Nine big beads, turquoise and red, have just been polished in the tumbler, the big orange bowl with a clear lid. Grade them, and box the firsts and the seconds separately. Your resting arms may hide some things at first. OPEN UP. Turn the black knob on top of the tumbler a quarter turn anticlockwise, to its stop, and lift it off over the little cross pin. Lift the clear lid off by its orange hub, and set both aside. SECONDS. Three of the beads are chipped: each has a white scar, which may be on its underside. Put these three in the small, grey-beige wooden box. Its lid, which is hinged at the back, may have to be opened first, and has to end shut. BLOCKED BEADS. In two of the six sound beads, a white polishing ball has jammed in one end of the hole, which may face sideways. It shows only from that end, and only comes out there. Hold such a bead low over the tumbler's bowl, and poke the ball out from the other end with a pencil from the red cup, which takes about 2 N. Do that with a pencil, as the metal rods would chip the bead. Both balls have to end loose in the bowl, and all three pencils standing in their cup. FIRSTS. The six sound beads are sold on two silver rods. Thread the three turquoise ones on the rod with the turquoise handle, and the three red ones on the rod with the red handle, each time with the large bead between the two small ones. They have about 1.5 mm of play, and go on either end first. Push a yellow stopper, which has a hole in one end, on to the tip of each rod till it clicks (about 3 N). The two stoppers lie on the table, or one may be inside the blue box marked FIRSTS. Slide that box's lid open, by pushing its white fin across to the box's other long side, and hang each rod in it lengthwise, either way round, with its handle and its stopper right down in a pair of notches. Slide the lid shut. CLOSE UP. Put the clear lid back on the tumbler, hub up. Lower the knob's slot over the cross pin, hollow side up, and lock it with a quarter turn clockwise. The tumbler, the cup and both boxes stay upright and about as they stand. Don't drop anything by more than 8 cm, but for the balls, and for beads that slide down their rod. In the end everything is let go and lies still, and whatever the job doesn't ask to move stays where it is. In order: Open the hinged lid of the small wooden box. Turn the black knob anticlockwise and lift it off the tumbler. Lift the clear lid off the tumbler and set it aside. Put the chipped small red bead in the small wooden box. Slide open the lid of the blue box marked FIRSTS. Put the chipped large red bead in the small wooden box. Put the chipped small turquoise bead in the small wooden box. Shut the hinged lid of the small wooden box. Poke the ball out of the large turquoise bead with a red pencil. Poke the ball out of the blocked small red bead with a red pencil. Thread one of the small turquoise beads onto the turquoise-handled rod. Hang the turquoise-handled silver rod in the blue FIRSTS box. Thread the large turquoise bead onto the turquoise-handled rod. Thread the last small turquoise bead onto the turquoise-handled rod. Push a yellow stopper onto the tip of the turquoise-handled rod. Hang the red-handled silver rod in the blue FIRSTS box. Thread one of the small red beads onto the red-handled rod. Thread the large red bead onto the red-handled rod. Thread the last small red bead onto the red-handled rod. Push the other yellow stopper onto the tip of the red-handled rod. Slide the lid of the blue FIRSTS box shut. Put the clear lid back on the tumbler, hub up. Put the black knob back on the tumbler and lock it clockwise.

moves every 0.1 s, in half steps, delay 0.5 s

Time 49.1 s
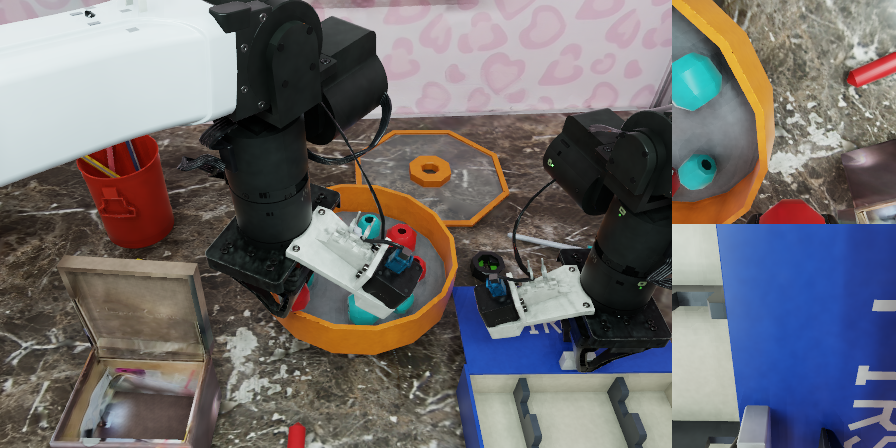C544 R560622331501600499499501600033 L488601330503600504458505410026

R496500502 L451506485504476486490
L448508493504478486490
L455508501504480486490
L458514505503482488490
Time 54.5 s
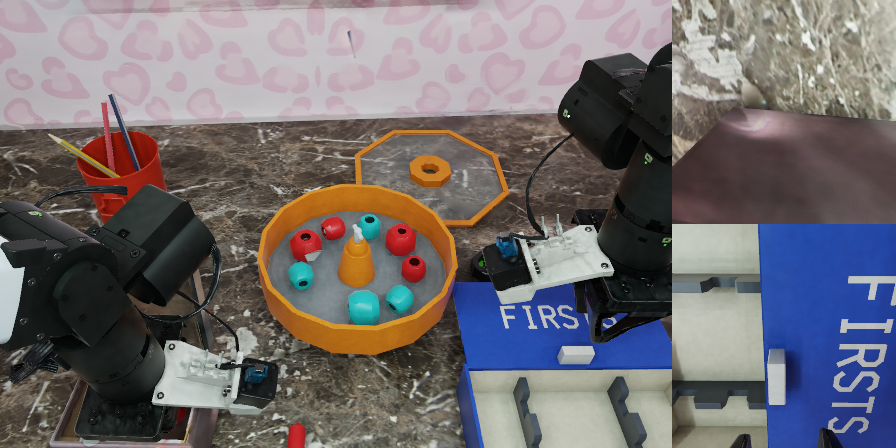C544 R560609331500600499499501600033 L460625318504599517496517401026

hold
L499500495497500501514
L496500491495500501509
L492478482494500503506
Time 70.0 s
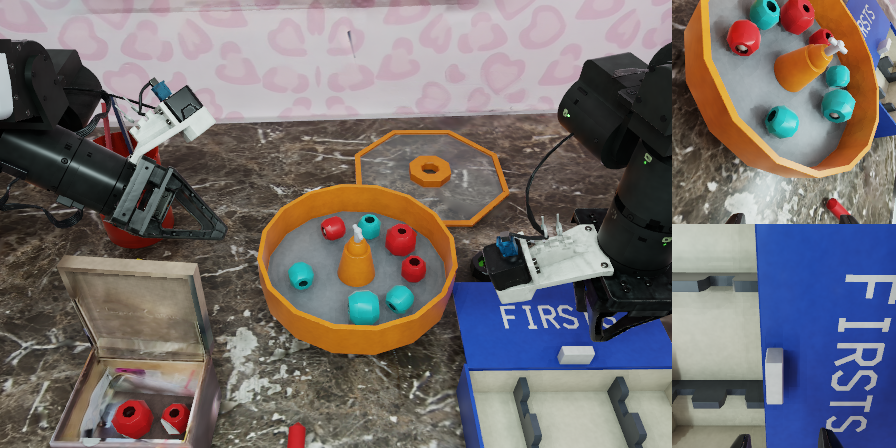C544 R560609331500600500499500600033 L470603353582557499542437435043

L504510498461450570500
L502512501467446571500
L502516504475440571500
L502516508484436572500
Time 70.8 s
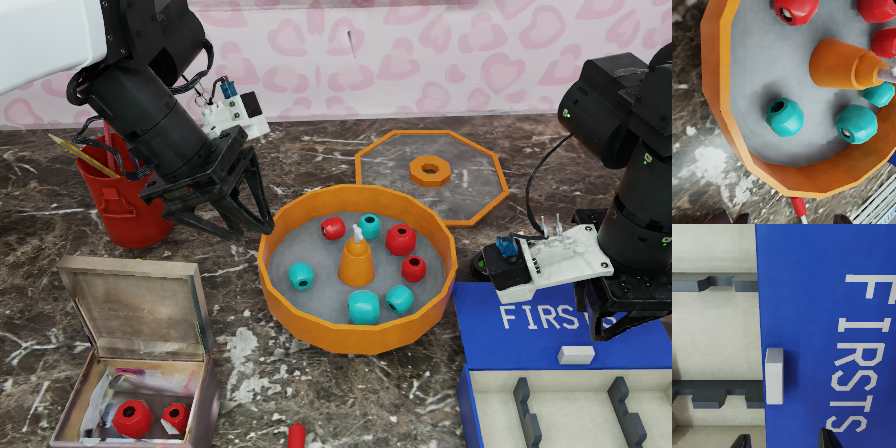C544 R560609331500600500499500600033 L480601352551586491583449476037

L510524515521446547500
L510520511520460537500
L497508517517474526500
L487498522515482518500
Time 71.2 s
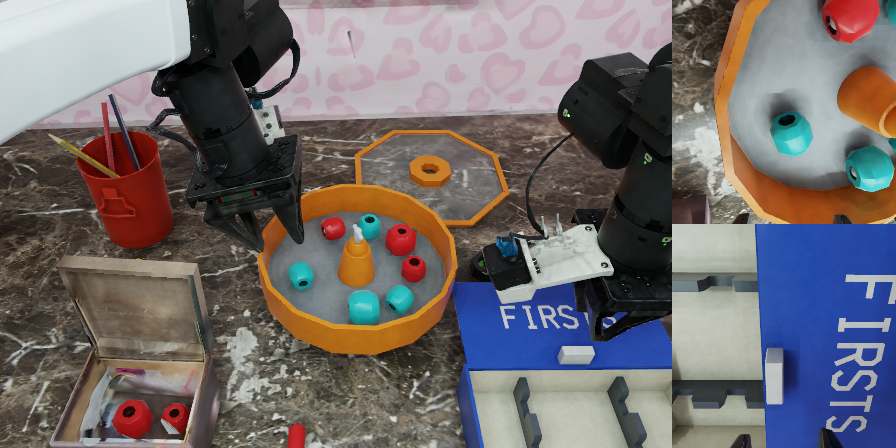C544 R560609331500600500499500600033 L487605351526596496597474501037

L482490527514486513500
L480488526514490513500
L482488522512494512500
L481492521510494511500
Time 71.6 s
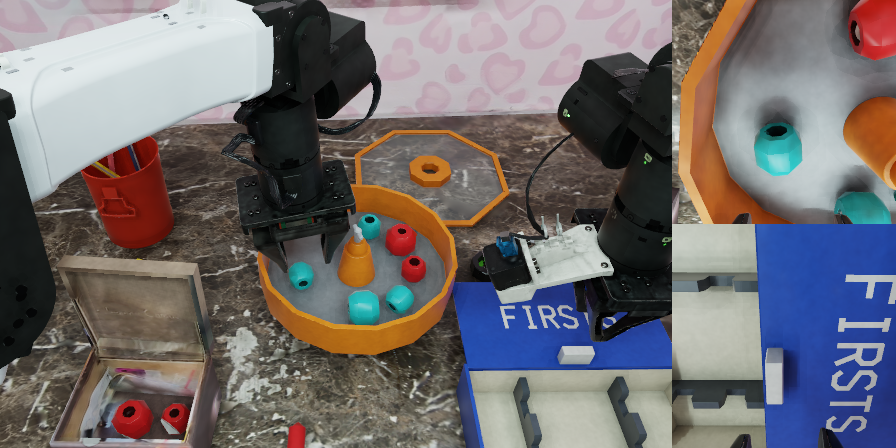C544 R560609331500600500499500600033 L493610349507600503598492521037

L482494515508496510500
L485498510505498507500
L490498506503498506500
L494498503
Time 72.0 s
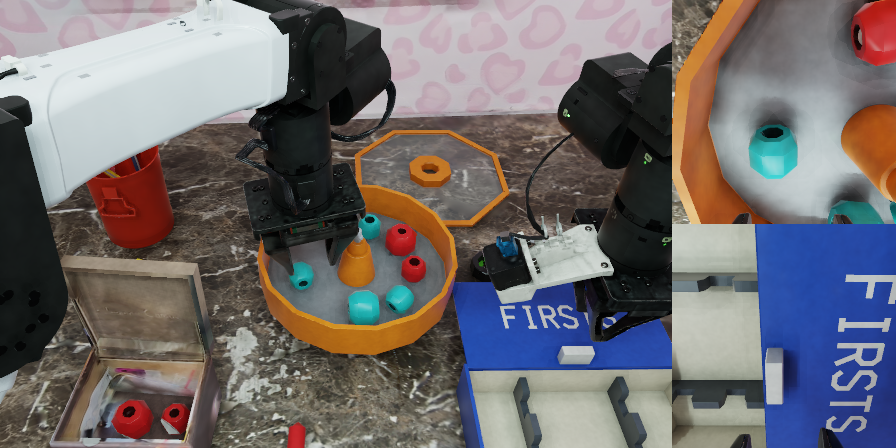C544 R560609331500600500499500600033 L493610350505600505597494525037

hold
hold
hold
hold
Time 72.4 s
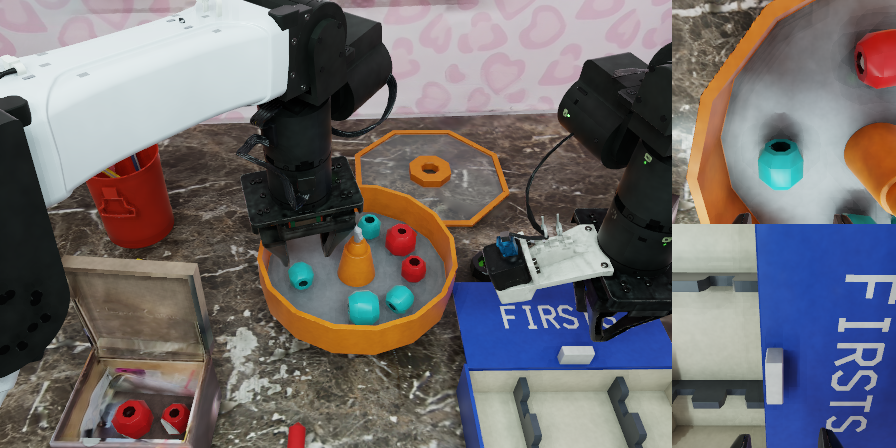C544 R560609331500600500499500600033 L492609352501600509596497526037

hold
L498516503
L495530509501502498500
L496530507
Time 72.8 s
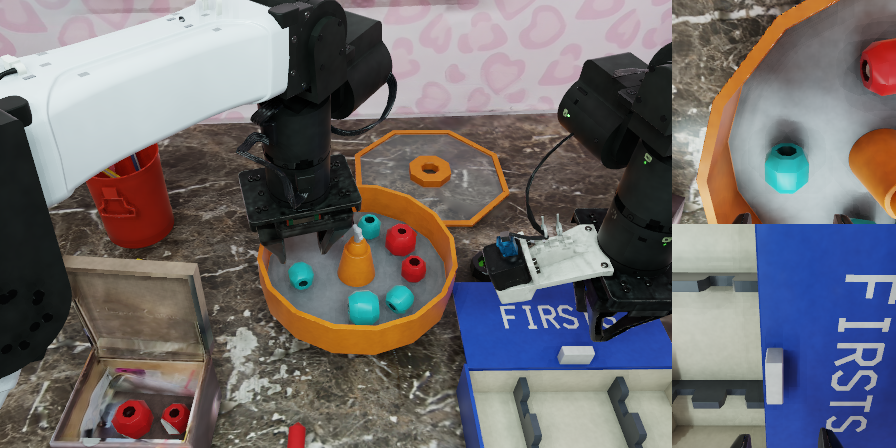C544 R560609331500600500499500600033 L491609353499600510596498527037

L497536505
L501528505
L504528505502504497500
L502522504
L504518505502504497500
L503520502
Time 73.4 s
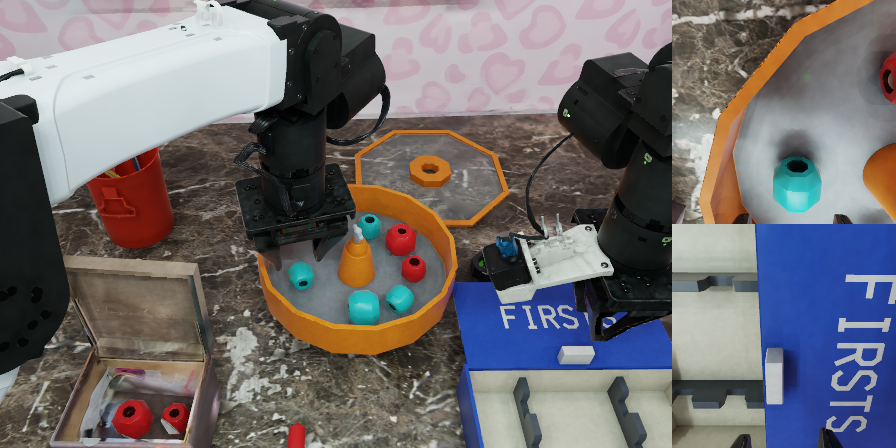C544 R560609331500600500499500600033 L490612353498600509596499528037

L503520502
L503524502
L504520500
L503518499
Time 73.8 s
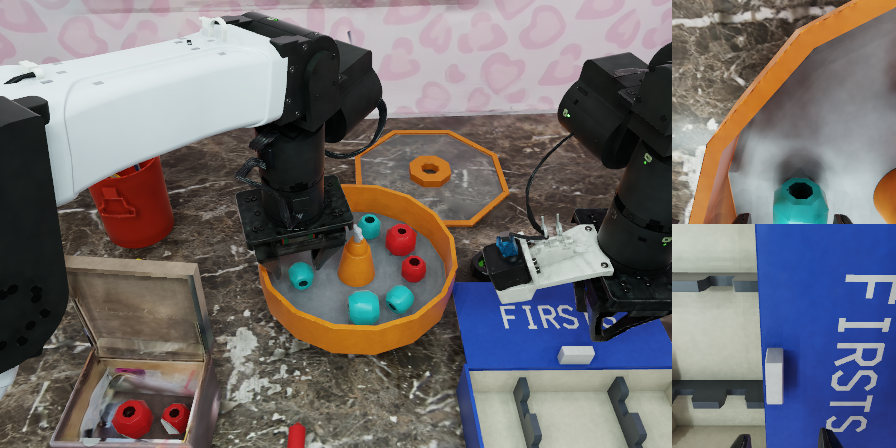C544 R560609331500600500499500600033 L489616353498600509596499528037

L504514498
L504512498
L504510498
L502510497
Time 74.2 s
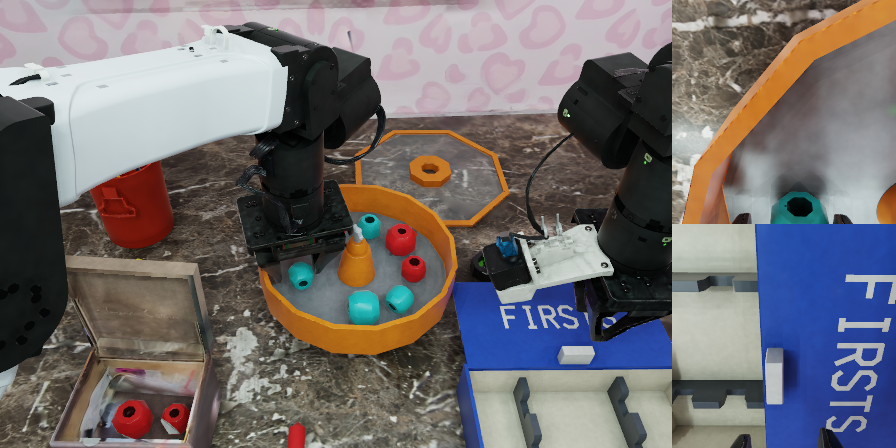C544 R560609331500600500499500600033 L489618354499600509596498528037

L502508497
L502506497
hold
hold
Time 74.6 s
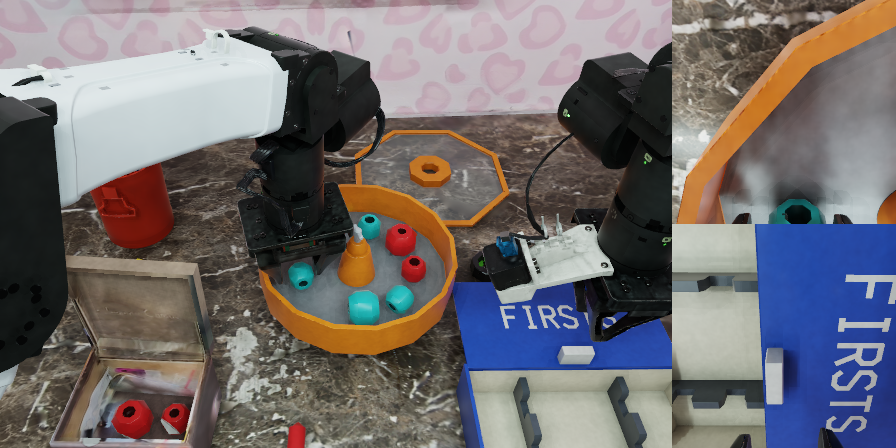C544 R560609331500600500499500600033 L489619354499600510596498528037

hold
hold
hold
hold
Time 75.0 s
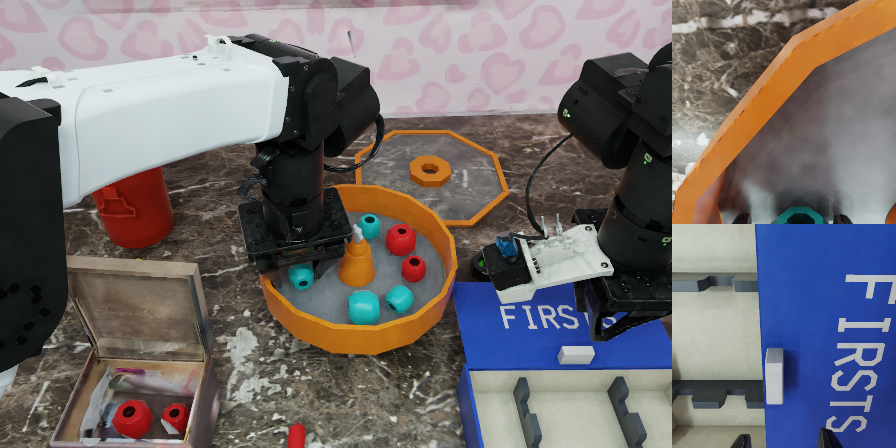C544 R560609331500600500499500600033 L489620354499600509596498526037

R480490495492522514500 L500498500500500500478
R458482492482542527500 L500498500500500500478
R435468497477562540500 L500498500500500500488
R421458500474572545500 L500498500500500500490
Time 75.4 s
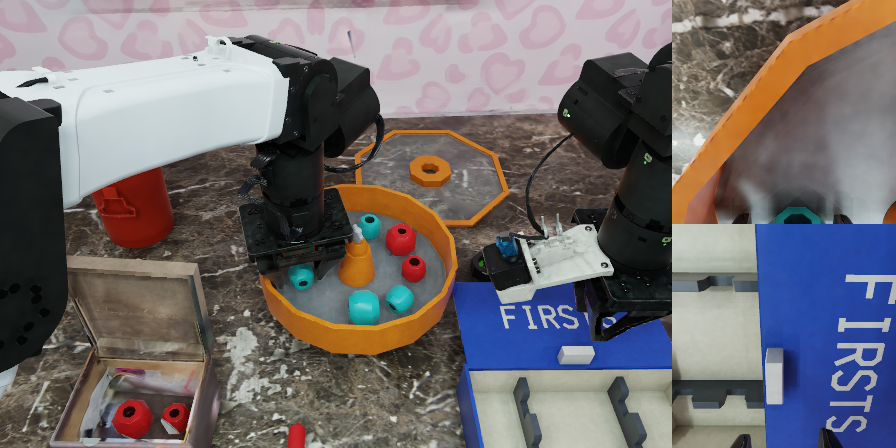C544 R560609331500600500499500600033 L490621354500600509597498526037

R417452503468576546500 L498498496499500502490
R416450502463578548500 L495498493496500502490
R417450503457576546500 L492476486495500504490
R417450503452574546500 L489454480493500505490
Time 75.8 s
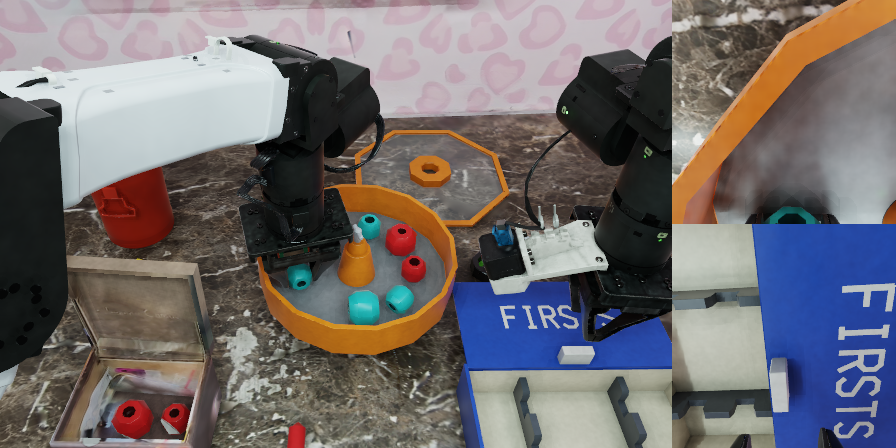C544 R557608331495600496509504600033 L490621354500600509597498526026

R415446503447570543500 L496428486497500501490
R413444502444568544500 L505410499502502497490
R413442502439564541500 L517412510515502486490
R415440503435562540500 L523420516526504476490
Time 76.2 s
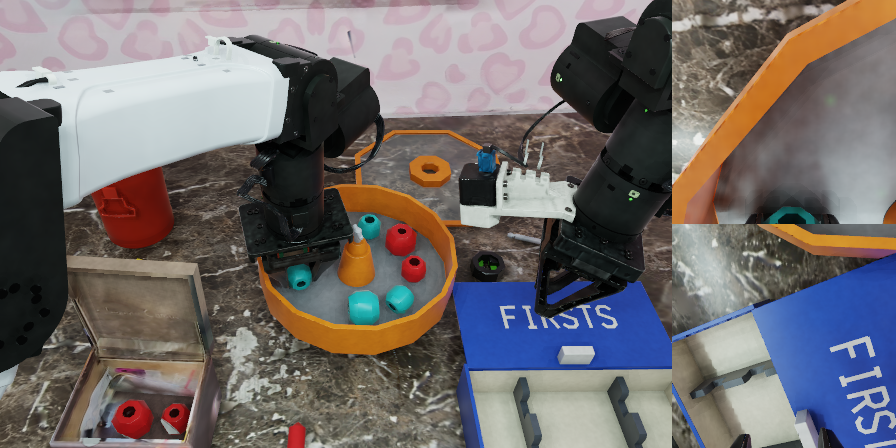C544 R546602333472596490539521590033 L489621353500600509597498526026

R414440505431558538500 L518420506538506462490
R414438505427554538500 L518402501554508448490
R414436505423548536500 L515382495564510438490
R414434508421544535500 L517368498573510431490
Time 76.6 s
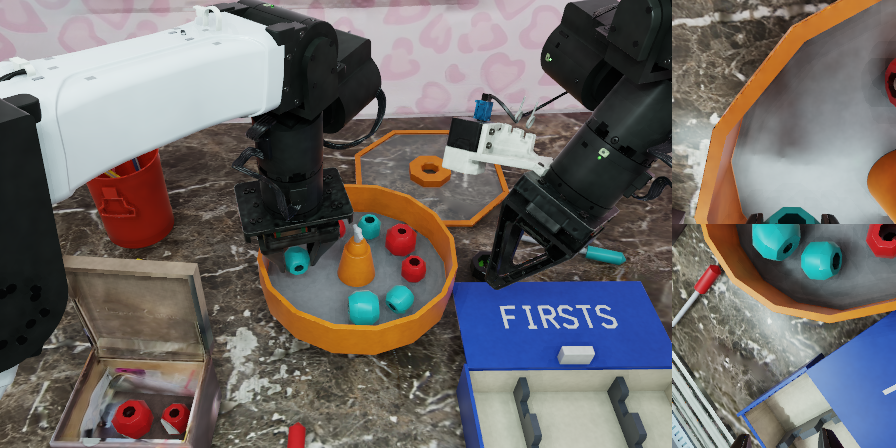C544 R535596334451585482560548565033 L490612354500600509597497526026

R414434508420540534500 L516368500575512431490
R417434507416536532500 L516374496573512431490
R417434511417530530500 L516374493573512431490
R418434517420526530500 L513368489573512431490
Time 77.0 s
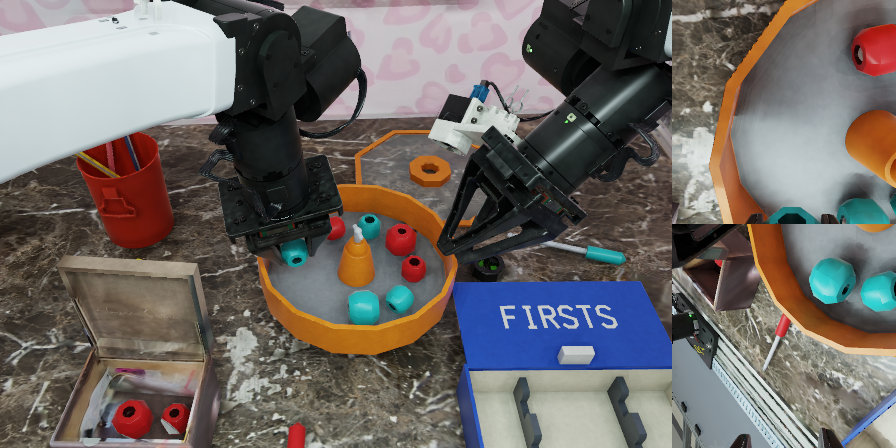C544 R524589336433569475564572527033 L489605349514597520596482522026

R429442514431520527500 L509366484574512432490
R440450511442514524500 L505362480573512434490
R463464508467506517500 L500388479560508445490
R479480504484502511500 L496412479547506456490
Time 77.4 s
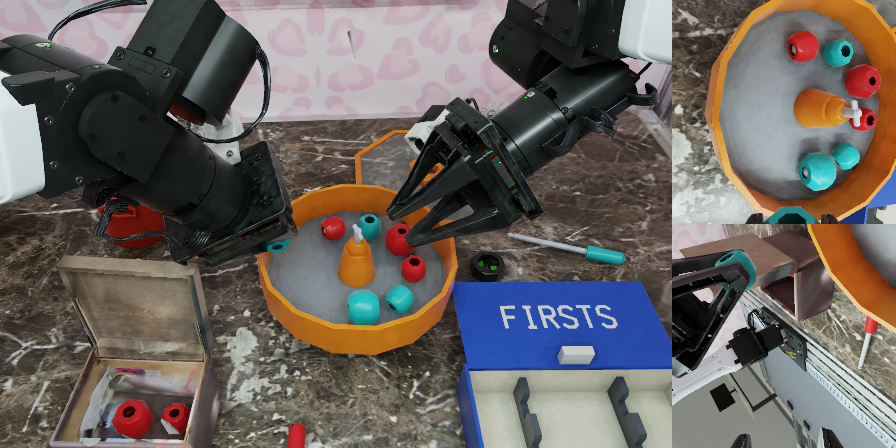C544 R513583337419549467556581485033 L486593343540580545586451510026

R488490505493500508500 L501430491534504469490
R491488504499498509500 L504442500525504477490
R492488502499498509500 L509444505520504482490
R492488502499498509500 L509452505518502485490
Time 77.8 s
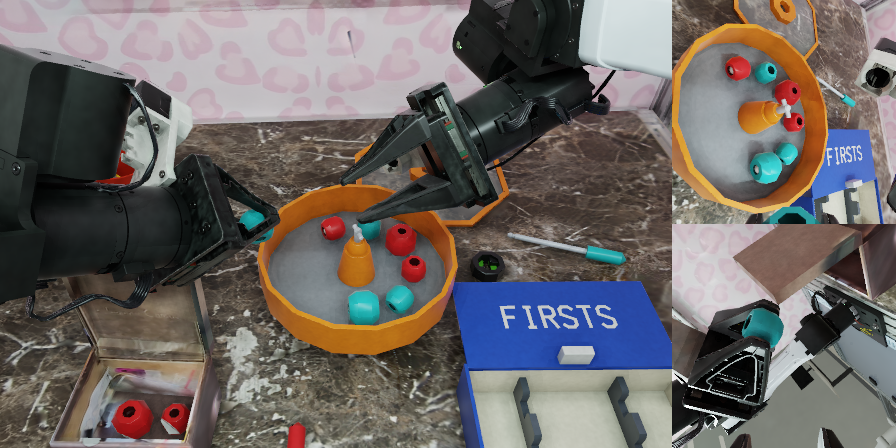C544 R503577338412531463546576454033 L484583337560551561570429490026

R492488502499498509500 L507458504514502488490
R492490502500498507500 L505460503513502489490
R495492501501498505500 L503462502512502491490
R497496501 L503470502510500494490
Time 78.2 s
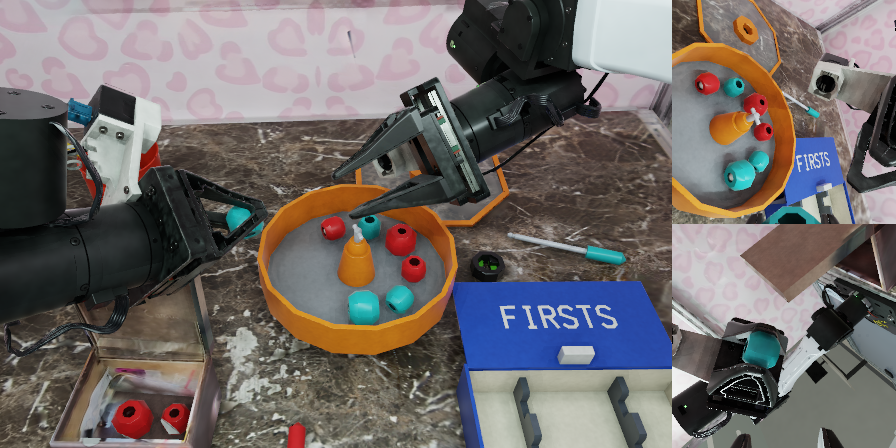C544 R502577339412528463545574449033 L483579335566538565562424481026

L502480501506500497490
L501490503
L499496502
hold
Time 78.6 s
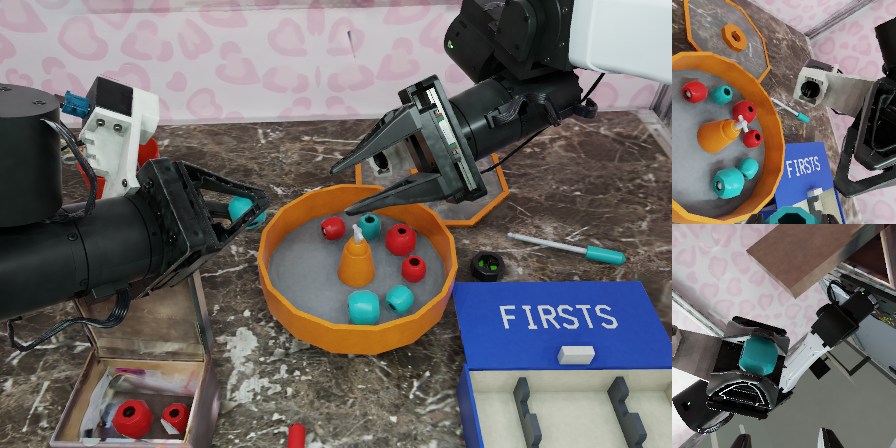C544 R502576339411526462543574449033 L484577335568533566559422478026

hold
L498534503483496518490
L495570504463492536490
L497592512447488555490
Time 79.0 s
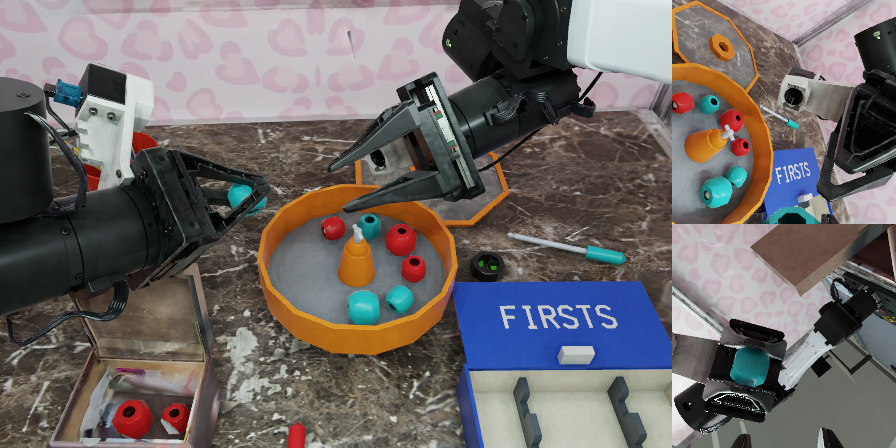C544 R501575339411524462542575449033 L484574335569529567557422475026

L497608512437488565490
L494612510433488570490
L490612506432488572490
L486610501431488573490
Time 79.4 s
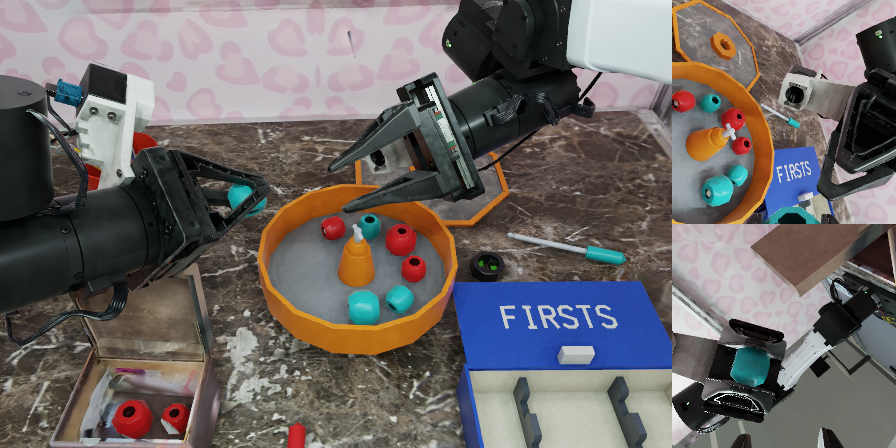C544 R501575339411524462542576450033 L484575336568532566559422478026

L482606494430490575490
L480600491429490574490
L476596486429490574490
L480586491437490568490
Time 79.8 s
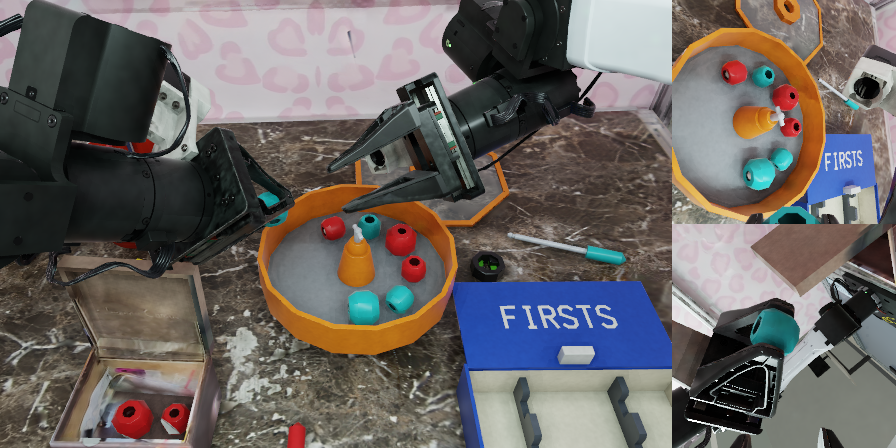C544 R501575339411524462542576450033 L488584341553563556577436499026

L487578495444492560490
R493500491 L503570502462496541490
R496500495 L501568503475496531490
L485574494481496524490
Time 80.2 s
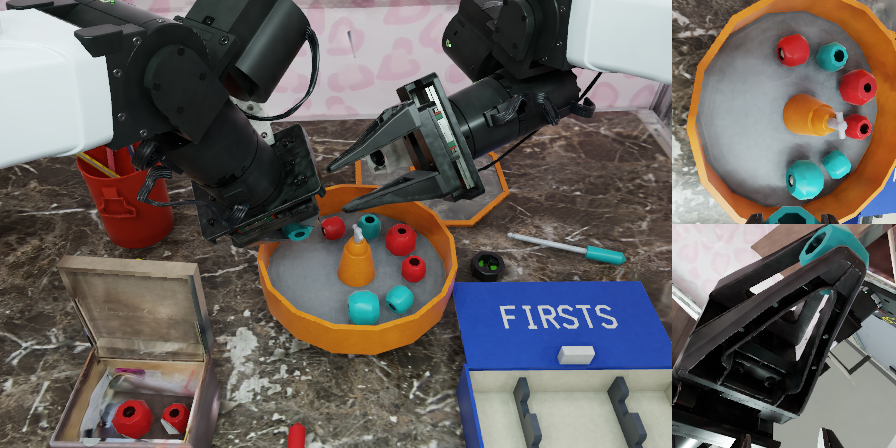C544 R501575339411525462542576450033 L492595347529589535592464517026

L483578497490498517490
L477584489488498516490
L469592482486498520490
L470568480487498518490
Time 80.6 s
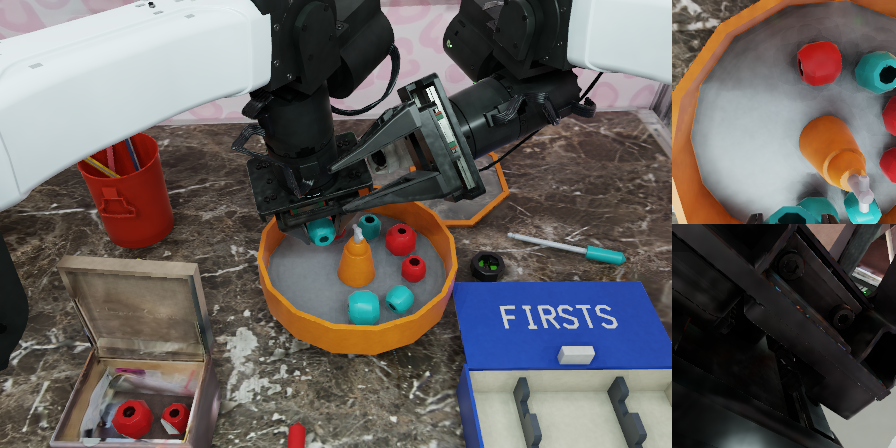C544 R501575339411525462542575450033 L496604354510598518596485524026

L473552482488498516490
L475538483491498516490
L475536483489500515490
L474536480488500516490
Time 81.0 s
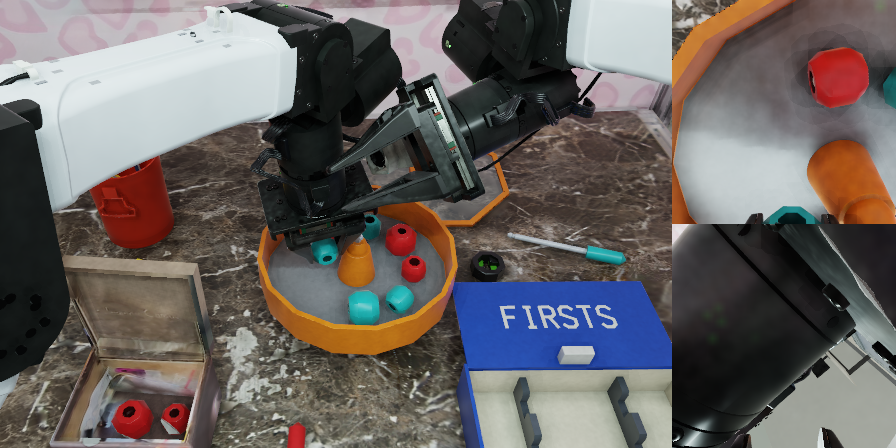C544 R501575339411525462543575450033 L496614355507599514596490525026

L473534479488500516490
L475532479488498516490
L479524481490500513490
L486512487493500508490
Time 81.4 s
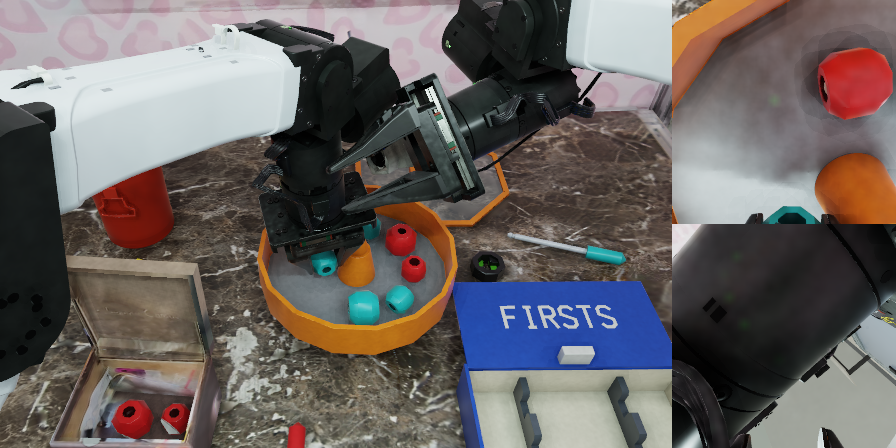C544 R501575339411525462543575450033 L497616355507599515596490525026

L492502493
L496500495
L498500496
hold
